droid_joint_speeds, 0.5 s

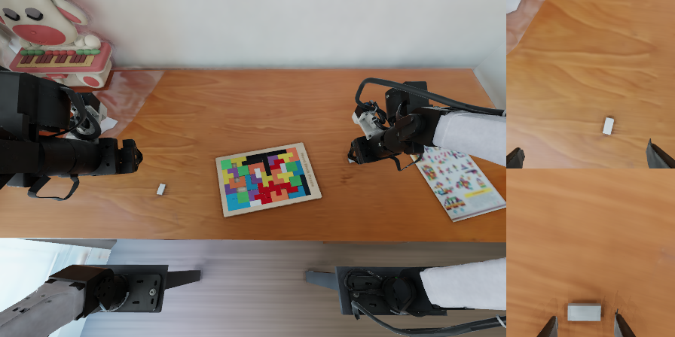R joints 1 97 54 -30 -3 -14, 343 -292 33, 30 7 -95, 27 -96 1, 41. L joints -6 64 52 -52 -4 -9, 261 298 154, 44 4 -89, 8 -100 0, 91. Camera 53 -1 558, 42 1 -91, 1 -100 0

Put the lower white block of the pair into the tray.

[0.02, 0.03, -0.01, 0.01, 0.01, 0.03, 0.56, 0.00, 0.00, 0.00, 0.00, 0.00, 0.00, 0.00]
